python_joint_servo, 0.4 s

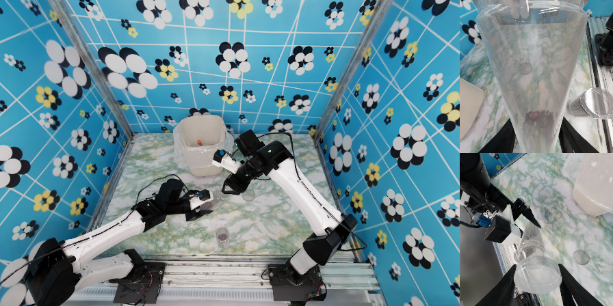R joints 36 92 105 -81 -25 -19, 235 -44 289, 2 55 -84, 87 -42 -25, 55. L joints -39 65 38 -9 24 27, 217 38 160, 29 -77 -56, -96 -26 -13, 54. Camera -103 -50 899, 62 0 -78, 1 -100 0
right.servo_j([0.631, 1.607, 1.840, -1.412, -0.432, -0.337])
right.gripper.move(0.055)
left.servo_j([-0.684, 1.139, 0.656, -0.153, 0.423, 0.476])
left.gripper.move(0.054)

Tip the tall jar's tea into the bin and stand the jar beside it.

right.servo_j([0.488, 1.653, 1.803, -1.524, -0.399, -0.556])
right.gripper.move(0.049)
left.servo_j([-0.684, 1.139, 0.656, -0.155, 0.423, 0.476])
left.gripper.move(0.047)
